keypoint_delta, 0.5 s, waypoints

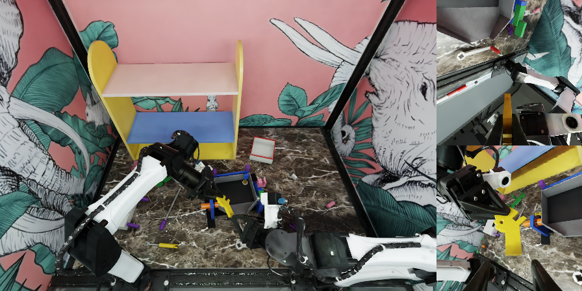R 63 610 234, -64 39 67, 68 69 25, 43. L -1 625 314, 77 58 -26, 63 -72 28, 8. Camera 878, 0 77 64, 100 0 0

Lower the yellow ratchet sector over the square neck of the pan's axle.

R478521527494496497499502501 L500500500495506498505494502
